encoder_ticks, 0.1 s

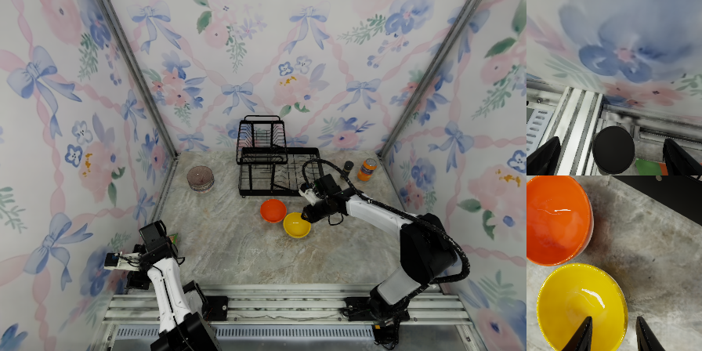R joints 28 95 64 -35 -13 0, 318 -95 89, 24 38 -89, 54 -82 -21, 38. L joints 35 47 28 -40 -47 -51, 85 514 133, -13 81 -58, 99 17 1, 85. Camera -119 83 882, 63 0 -78, 0 -100 0
2361,3131,2775,1654,1901,2043,38,2448,2578,2368,1597,1508,1471,85

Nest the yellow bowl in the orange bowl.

2356,3157,2743,1708,1903,2043,39,2448,2578,2368,1597,1508,1471,85
